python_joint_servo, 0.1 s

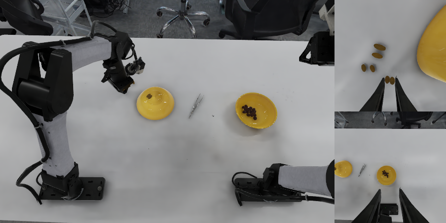R joints -13 78 99 -85 -6 -11, 277 -354 322, 47 1 -88, 0 -100 -1, 34. L joints -18 120 86 -55 0 29, 375 188 31, 2 0 -100, -73 -68 -2, 19. Camera -81 2 715, 46 1 -89, 1 -100 -1
right.servo_j([-0.227, 1.355, 1.733, -1.476, -0.109, -0.189])
right.gripper.move(0.034)
left.servo_j([-0.319, 2.097, 1.499, -0.958, 0.001, 0.501])
left.gripper.move(0.019)

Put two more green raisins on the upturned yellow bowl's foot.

right.gripper.move(0.036)
left.servo_j([-0.320, 1.952, 1.495, -0.959, 0.000, 0.502])
left.gripper.move(0.018)
